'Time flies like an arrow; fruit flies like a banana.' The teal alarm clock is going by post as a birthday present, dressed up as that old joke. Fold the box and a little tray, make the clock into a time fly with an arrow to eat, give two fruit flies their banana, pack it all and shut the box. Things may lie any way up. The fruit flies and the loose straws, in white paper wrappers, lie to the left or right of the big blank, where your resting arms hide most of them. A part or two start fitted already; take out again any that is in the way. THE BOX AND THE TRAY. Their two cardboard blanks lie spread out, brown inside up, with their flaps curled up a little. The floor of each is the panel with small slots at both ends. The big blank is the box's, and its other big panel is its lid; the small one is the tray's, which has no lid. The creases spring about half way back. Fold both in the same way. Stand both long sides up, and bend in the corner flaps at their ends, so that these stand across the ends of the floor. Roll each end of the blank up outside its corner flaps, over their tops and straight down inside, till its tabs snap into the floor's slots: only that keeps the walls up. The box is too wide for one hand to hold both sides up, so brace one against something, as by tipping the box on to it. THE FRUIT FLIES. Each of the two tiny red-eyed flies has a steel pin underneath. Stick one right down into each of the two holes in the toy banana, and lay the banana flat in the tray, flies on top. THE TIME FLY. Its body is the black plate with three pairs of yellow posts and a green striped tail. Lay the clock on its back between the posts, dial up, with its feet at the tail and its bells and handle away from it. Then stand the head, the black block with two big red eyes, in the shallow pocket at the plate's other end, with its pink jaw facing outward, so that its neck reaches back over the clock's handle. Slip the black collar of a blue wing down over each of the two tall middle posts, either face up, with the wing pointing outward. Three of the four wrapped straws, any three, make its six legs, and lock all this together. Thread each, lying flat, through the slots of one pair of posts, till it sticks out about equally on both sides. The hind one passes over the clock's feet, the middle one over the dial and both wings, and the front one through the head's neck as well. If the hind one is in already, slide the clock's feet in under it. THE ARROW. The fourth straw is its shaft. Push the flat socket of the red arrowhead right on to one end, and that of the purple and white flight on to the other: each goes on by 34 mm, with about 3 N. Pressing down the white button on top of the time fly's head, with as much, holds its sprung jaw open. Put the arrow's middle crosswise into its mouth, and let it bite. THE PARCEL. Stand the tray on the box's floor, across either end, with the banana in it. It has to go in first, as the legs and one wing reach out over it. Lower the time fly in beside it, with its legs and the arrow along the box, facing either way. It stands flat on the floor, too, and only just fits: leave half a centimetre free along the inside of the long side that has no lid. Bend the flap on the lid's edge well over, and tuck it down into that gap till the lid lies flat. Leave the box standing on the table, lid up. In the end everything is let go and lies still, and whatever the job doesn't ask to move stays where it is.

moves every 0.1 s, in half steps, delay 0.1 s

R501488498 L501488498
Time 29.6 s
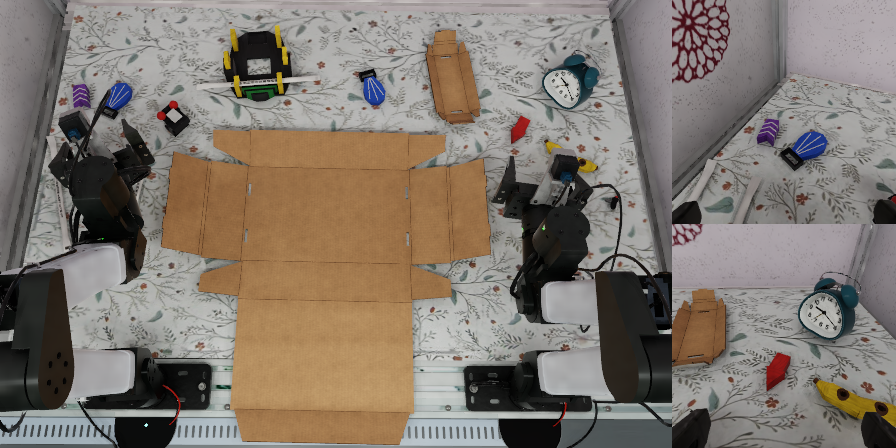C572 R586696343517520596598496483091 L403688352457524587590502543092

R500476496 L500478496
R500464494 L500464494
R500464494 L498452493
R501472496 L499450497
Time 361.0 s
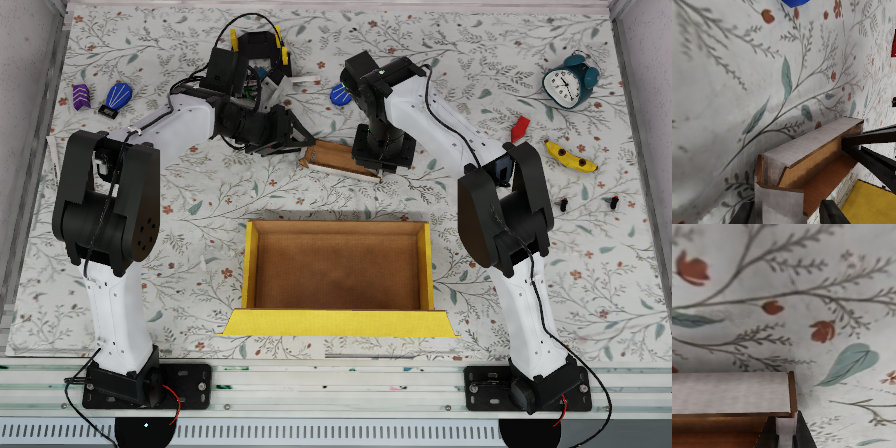C572 R522717347503600492598495479008 L488712359577563505563424486034

R496500505 L489512502
L490510503
L489510502
L488510504
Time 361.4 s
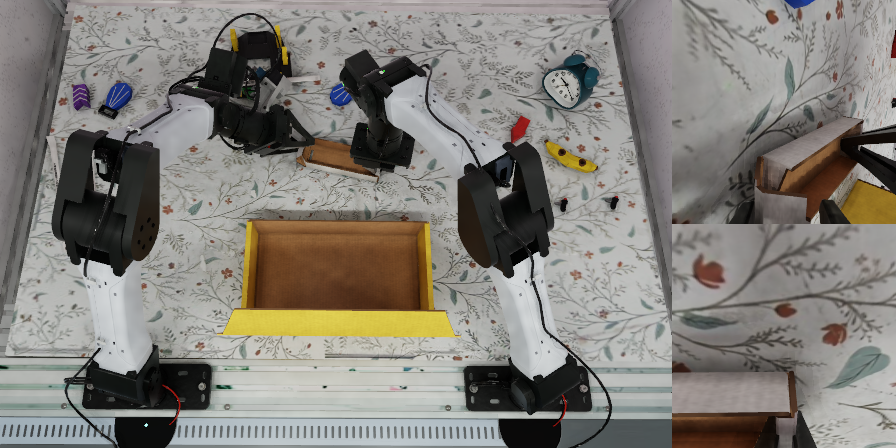C572 R521717348501600493598497478008 L488712359577563505563424487034

L490510503
L490510503
L490510503
L490510503
L489510502
L490508505
L490508503
L492506503
L493504502
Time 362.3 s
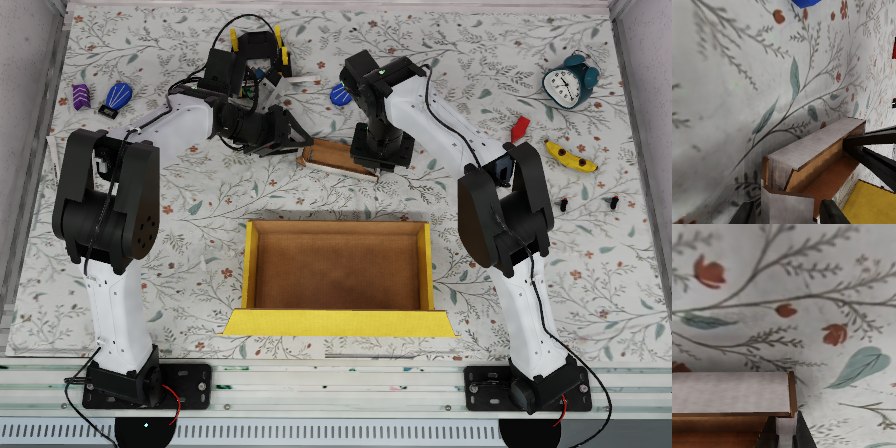C572 R521717348501600493598497478008 L487712359577563505563423487034

L493504502
L493504502
L493504502
L493504502
L495504502
L496504500
L498504499
hold
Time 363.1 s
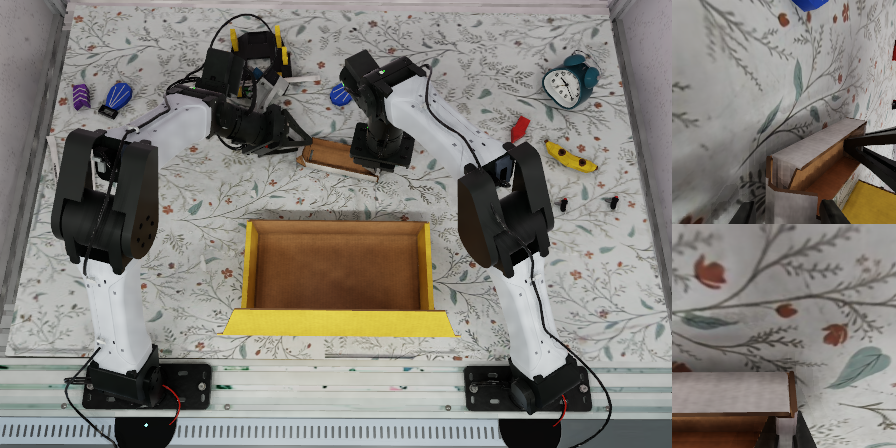C572 R521717348501600493598497478008 L486713359577563505563423488034

hold
L505502498
L508500495498502499500
L513500494
L516498491499504497500
L516494491500504496500
L516492491498504493500
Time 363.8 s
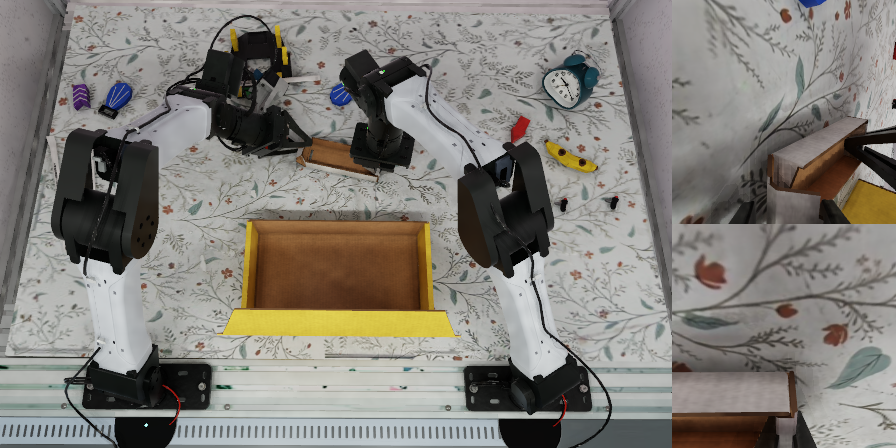C572 R521717348501600493598498478008 L487713359578563505563423488034

L516488491497504492500
L516486491497506490500
L517486489497506490500
L519486488497506490500
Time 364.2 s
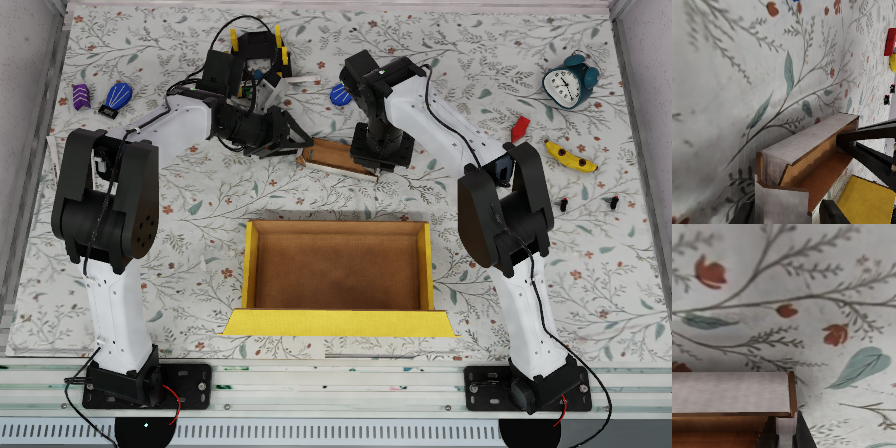C572 R521717348501600493598498478008 L487712358580560503560421488034

L522486487497506490500
L525484486497508490500
L527486485498508493500
L530488483498508493500
